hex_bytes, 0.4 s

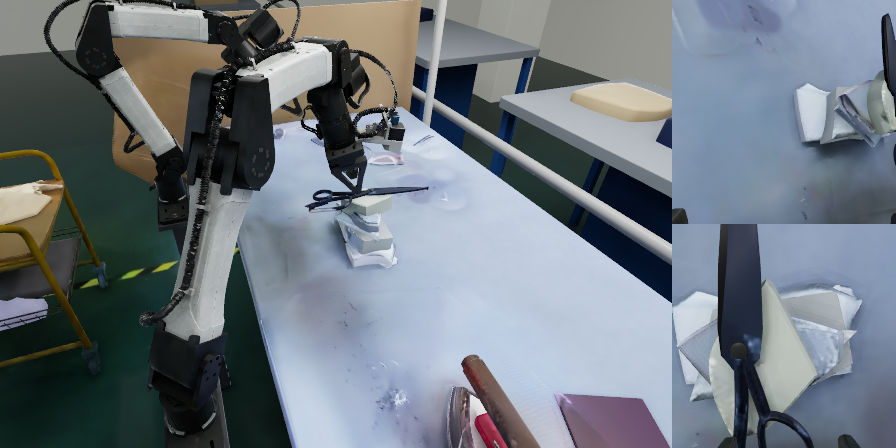R 35 404 702, 29 95 6, 10 3 -99, 47. L -90 353 938, 69 67 -27, 4 -41 -91, 94. Camera 570, 0 59 81, 100 0 0

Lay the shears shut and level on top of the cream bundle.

8BBC9561FADA96B687014800800800800800800006
